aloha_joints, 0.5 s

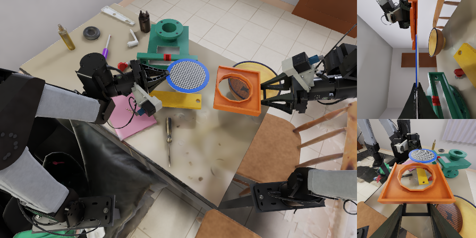R joints -17 79 56 -70 -63 -93, 246 -228 203, 24 86 -45, 96 -26 2, 52. L joints -20 104 39 65 56 90, 336 38 191, 24 -97 1, 0 -1 -100, 4. Camera -26 46 605, 46 -7 -89, -8 -100 4
[-0.357, 1.814, 0.679, 1.141, 0.976, 1.567, 0.04, -0.292, 1.370, 0.985, -1.221, -1.103, -1.624, 0.56]

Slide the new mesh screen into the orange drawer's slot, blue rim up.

[-0.411, 1.812, 0.679, 1.139, 0.980, 1.566, 0.00, -0.292, 1.370, 0.985, -1.221, -1.103, -1.624, 0.13]
